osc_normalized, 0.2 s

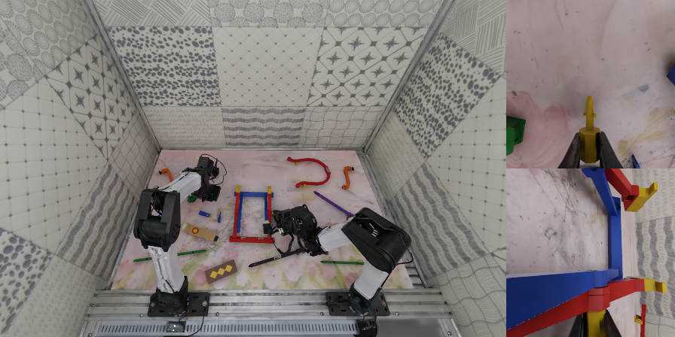R 324 -46 37, 69 53 -50, 58 2 82, 18. L 406 239 43, 25 -8 -97, -26 -96 1, 18. Camera -118 57 881, 64 -1 -77, 0 -100 0

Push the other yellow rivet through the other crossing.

[0.000, 0.000, 0.000, 0.000, 0.000, 0.000, 1.00, 0.002, -0.001, 0.006, 0.001, -0.004, 0.000, 1.00]
